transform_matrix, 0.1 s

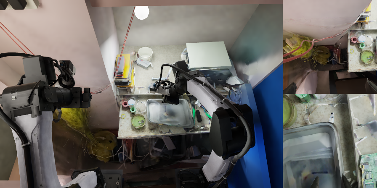R 372 -78 50, 11 41 -91, 99 -16 5, 27. L 272 265 273, 47 -3 -88, -2 -100 2, 92. Camera 6 26 784, 48 1 -88, -1 -100 -2
right matrix: 0.122 0.987 0.107 0.372 0.899 -0.156 0.410 -0.078 0.421 0.046 -0.906 0.050; gripper: 0.027
left matrix: 0.884 -0.022 0.468 0.272 -0.009 -1.000 -0.029 0.265 0.468 0.022 -0.884 0.273; gripper: 0.092

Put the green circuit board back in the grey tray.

right matrix: 0.083 0.992 0.090 0.430 0.976 -0.099 0.192 -0.085 0.200 0.072 -0.977 0.048; gripper: 0.028
left matrix: 0.883 -0.022 0.468 0.272 -0.010 -1.000 -0.029 0.265 0.469 0.021 -0.883 0.273
